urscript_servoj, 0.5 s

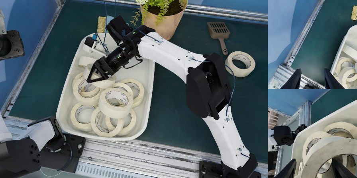R joints 53 136 121 -49 -53 -3, 217 206 151, -48 69 -54, 72 -4 -69, 62. L joints 32 57 74 -73 0 5, 192 426 283, 49 30 -82, 47 -88 -5, 42. Camera -117 -1 746, 47 9 -88, 19 -98 0
servoj([0.9299, 2.3703, 2.1040, -0.8516, -0.9259, -0.0597]) # right
rq_move(86) # right
servoj([0.5572, 0.9887, 1.2958, -1.2719, 0.0017, 0.0832]) # left
rq_move(141) # left

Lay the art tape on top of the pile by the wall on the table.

servoj([0.9307, 2.3535, 2.0989, -0.8453, -0.9238, -0.0605]) # right
rq_move(84) # right
servoj([0.5682, 1.0258, 1.2729, -1.3225, 0.0324, 0.0559]) # left
rq_move(142) # left
